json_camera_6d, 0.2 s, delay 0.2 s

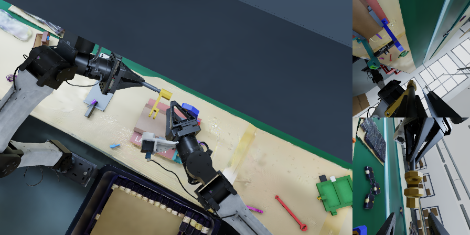R -10 -22 773, -36 -89 28, 23 -38 -90, 45. L -99 -96 778, 83 23 50, 43 -83 -34, 12. Camera 1053, 0 -27 -96
{"right": {"position": [-0.010, -0.022, 0.773], "rotation": [-0.904, 0.263, -0.338, 0.227, -0.376, -0.898], "gripper": 0.045}, "left": {"position": [-0.099, -0.096, 0.778], "rotation": [-0.342, -0.504, 0.793, 0.432, -0.834, -0.344], "gripper": 0.012}}

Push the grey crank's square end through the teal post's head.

{"right": {"position": [-0.011, -0.023, 0.770], "rotation": [-0.902, 0.264, -0.343, 0.235, -0.367, -0.900], "gripper": 0.046}, "left": {"position": [-0.099, -0.096, 0.778], "rotation": [-0.343, -0.505, 0.792, 0.433, -0.833, -0.343], "gripper": 0.000}}
